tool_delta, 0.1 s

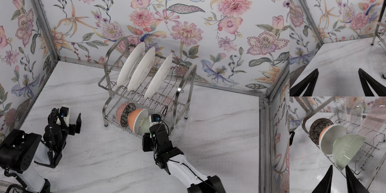R 17 1078 595, -30 62 73, 96 21 21, 29. L -339 1091 713, 11 16 98, 97 18 -14, 94. Camera 1204, 0 80 59, 100 0 0

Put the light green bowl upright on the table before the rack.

R495502508500499500499 L500500500
